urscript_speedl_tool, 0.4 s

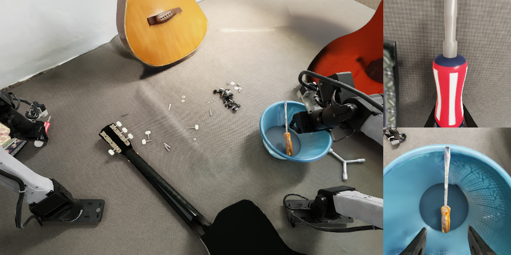R 353 591 343, -7 92 39, 98 0 18, 50. L -605 712 352, 1 100 -1, 100 -1 -2, 25. Camera 734, -1 87 49, 100 2 0

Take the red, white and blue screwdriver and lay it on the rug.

speedl(in_tool([-0.003, 0.000, 0.011, 0.00, 0.00, 0.00]), a=5) # right
rq_move(115) # right
speedl(in_tool([0.001, 0.001, -0.001, 0.00, 0.00, 0.00]), a=5) # left
rq_move(139) # left
